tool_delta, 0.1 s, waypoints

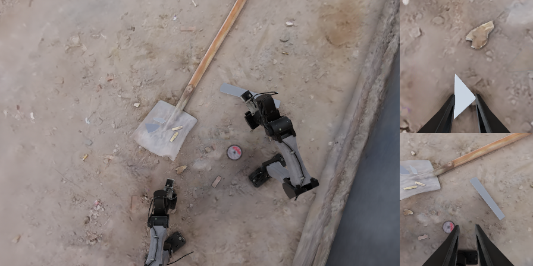R 207 1212 246, -30 87 39, 80 1 60, 30. L -151 1469 -101, 11 87 48, 97 1 -24, 37. Camera 1484, 0 99 13, 100 0 0

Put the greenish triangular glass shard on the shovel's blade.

R500500500500499499501 L516499474500499500484
